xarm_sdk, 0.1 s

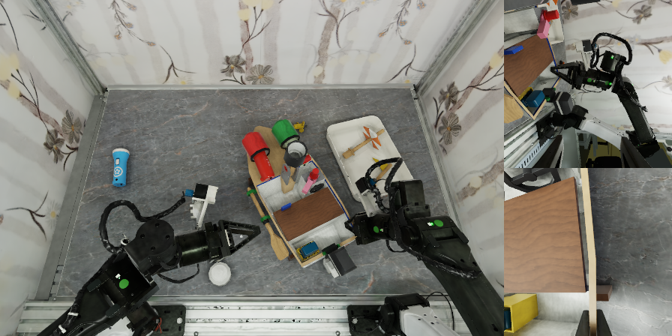R 219 -215 100, 31 41 -86, 32 -89 -31, 7. L 152 39 268, 28 -94 -18, -10 -21 97, 54. Camera 2 36 858, 45 0 -89, 0 -100 0
right.set_servo_cartesian([218.7, -215.5, 100.1, -160.0, -24.1, 11.1])
right.set_gripper_position(56)
left.set_servo_cartesian([152.3, 39.4, 268.0, 100.2, -9.1, 14.9])
left.set_gripper_position(451)

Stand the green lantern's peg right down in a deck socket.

right.set_servo_cartesian([242.7, -198.2, 103.2, -159.5, -26.0, 9.7])
right.set_gripper_position(0)
left.set_servo_cartesian([152.1, 39.3, 268.0, 100.2, -9.1, 14.8])
left.set_gripper_position(455)
